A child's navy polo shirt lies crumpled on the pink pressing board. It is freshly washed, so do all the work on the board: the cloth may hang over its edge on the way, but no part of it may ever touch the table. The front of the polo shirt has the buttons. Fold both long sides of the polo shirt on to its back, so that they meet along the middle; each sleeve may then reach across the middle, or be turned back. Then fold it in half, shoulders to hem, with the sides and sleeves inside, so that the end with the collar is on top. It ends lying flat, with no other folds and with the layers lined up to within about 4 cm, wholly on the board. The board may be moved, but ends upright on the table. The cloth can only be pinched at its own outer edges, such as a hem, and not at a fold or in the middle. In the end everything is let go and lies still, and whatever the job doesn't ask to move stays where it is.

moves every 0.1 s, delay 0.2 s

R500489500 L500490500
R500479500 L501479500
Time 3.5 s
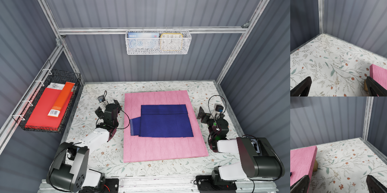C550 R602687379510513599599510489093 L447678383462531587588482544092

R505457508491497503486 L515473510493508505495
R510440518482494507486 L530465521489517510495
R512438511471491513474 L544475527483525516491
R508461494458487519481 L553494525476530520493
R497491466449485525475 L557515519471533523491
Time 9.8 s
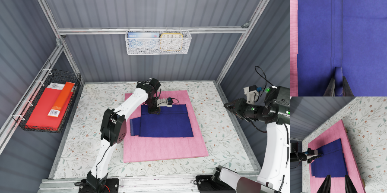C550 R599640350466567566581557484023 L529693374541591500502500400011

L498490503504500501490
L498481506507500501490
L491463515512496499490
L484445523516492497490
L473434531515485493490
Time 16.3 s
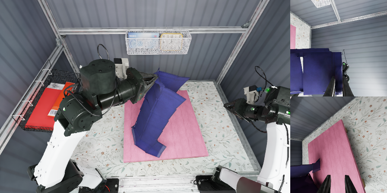C550 R599640350466567566581557484023 L514582340578518560526404496011

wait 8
L493503503500501500490
L485506505499502500490
L469513510498504499490
L459516512497507499490
L454517510497510498490
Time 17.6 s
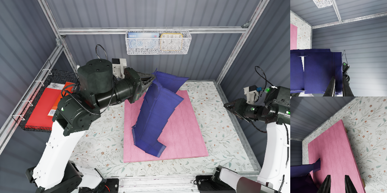C550 R599640350466567566581557484023 L509585342577520560526403499011

L457515504497514498490
L459515497496515498490
L459515492494515498490
L461516486492513498490
L463515483490511498490
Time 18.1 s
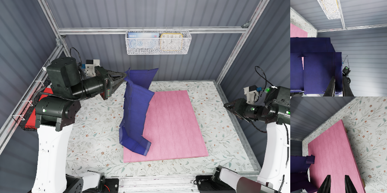C550 R599640350466567566581557484023 L483590349577521560522403505011

L476512483491511497490
L486511484492510497490
L498511485493510497490
L503508488495508497490
L504506491496506497490
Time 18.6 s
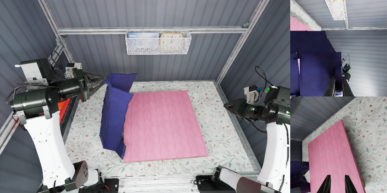C550 R599640350466567566581557484023 L470592347580525555522403511011

L503505495497504497490
L502503497498503497490
L501503498498503498490
L501502498499502498490
hold
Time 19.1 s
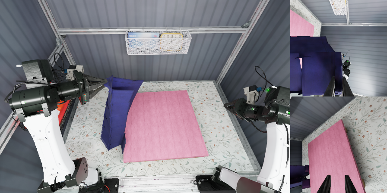C550 R599640350466567566581557484023 L471593345582525552521403512011

hold
hold
hold
hold
hold
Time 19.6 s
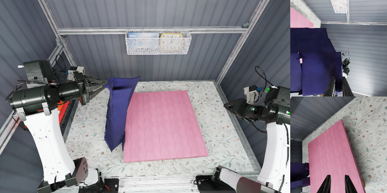C550 R599640350466567566581557484023 L471594344583524550520403513011

hold
hold
hold
hold
hold
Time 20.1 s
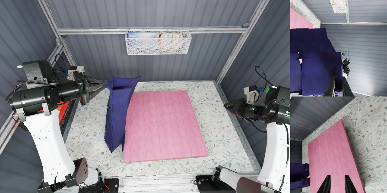C550 R599640350466567566581557484023 L471593344583524550520403512011

hold
hold
hold
hold
hold
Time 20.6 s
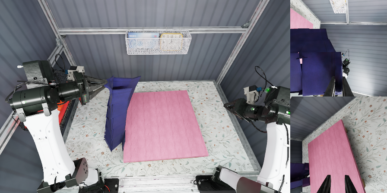C550 R599640350466567566581557484023 L471593344583524550520403512011

hold
hold
hold
hold
hold
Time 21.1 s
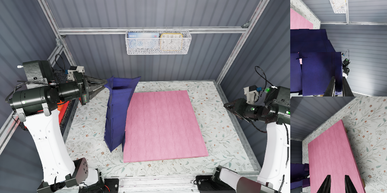C550 R599640350466567566581557484023 L471593344583524550520403512011

hold
hold
hold
hold
hold
